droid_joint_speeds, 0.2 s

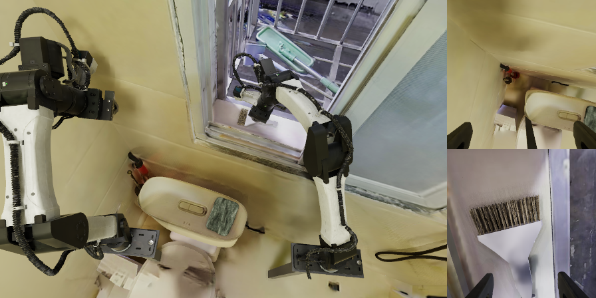R joints 25 135 119 -57 -2 -46, 476 -84 55, 24 15 -96, 92 -34 18, 58. L joints 13 76 98 -83 7 12, 276 351 308, 50 -2 -87, -2 -100 1, 94. Camera -102 3 869, 46 3 -89, 9 -100 1

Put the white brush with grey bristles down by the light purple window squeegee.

[0.00, 0.01, 0.02, -0.01, 0.00, -0.01, 0.38, 0.00, 0.00, 0.00, 0.00, 0.00, 0.00, 0.00]
